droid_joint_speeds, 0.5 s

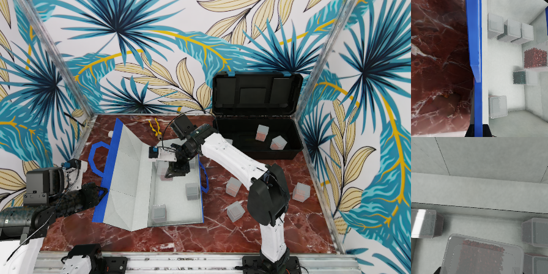R joints 42 111 104 -58 -29 -50, 287 65 192, -7 62 -78, 99 15 2, 53. L joints 3 39 59 -70 22 -18, 177 248 245, 60 -34 -73, 7 -88 47, 5. Camera -111 -66 884, 62 -1 -78, 0 -100 1

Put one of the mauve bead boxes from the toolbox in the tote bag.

[0.05, 0.07, -0.09, 0.13, -0.03, -0.06, 0.56, 0.00, 0.00, 0.00, 0.00, 0.00, 0.00, 1.00]
